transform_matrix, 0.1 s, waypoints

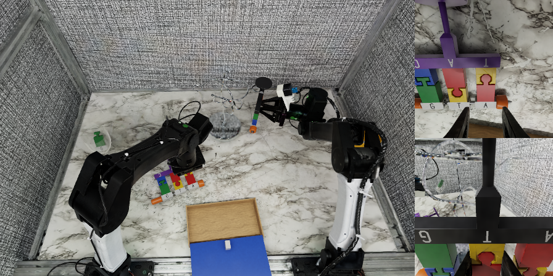R 519 -160 148, 29 95 -4, 95 -30 -3, 30. L 303 107 81, 11 2 -99, 36 -93 2, 36. Camera -92 49 844, 57 -1 -82, -2 -100 0
right matrix: 0.043 0.955 0.295 0.519 0.029 -0.296 0.955 -0.160 0.999 -0.032 -0.041 0.148; gripper: 0.030
left matrix: 0.927 0.357 0.113 0.303 0.357 -0.934 0.020 0.107 0.112 0.022 -0.993 0.081; gripper: 0.036

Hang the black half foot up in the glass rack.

right matrix: 0.025 0.951 0.310 0.514 0.023 -0.310 0.950 -0.144 0.999 -0.017 -0.029 0.152; gripper: 0.000
left matrix: 0.924 0.365 0.110 0.304 0.366 -0.931 0.013 0.107 0.107 0.029 -0.994 0.081
